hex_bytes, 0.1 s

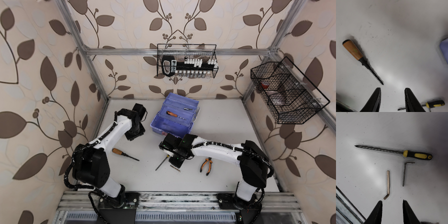R 36 793 308, -16 98 11, 53 -1 85, 29. L -196 735 431, -15 97 19, 84 2 54, 33. Camera 885, -1 77 64, 100 1 0

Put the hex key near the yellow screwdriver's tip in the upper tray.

800800800800800800B02800800800800800800A23
